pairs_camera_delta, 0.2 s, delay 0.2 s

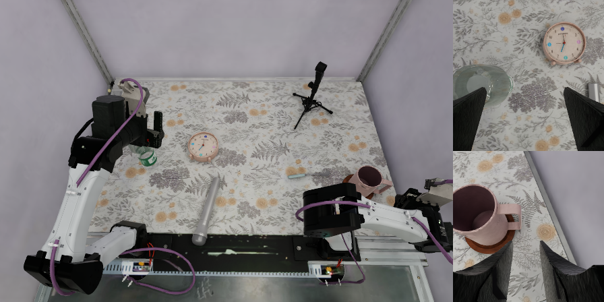R 531 140 823, 29 -58 76, 95 28 -15, 28. L -232 -62 816, 23 -39 89, 96 22 -15, 85. Camera 945, -2 -51 -86

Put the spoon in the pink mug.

R: position x=-65 y=-25 z=-27 rotation rx=-6.1 ry=-6.9 rz=-12.4 grip=+1 | L: position x=+0 y=+0 z=+0 rotation rx=+0.0 ry=+0.0 rz=+0.1
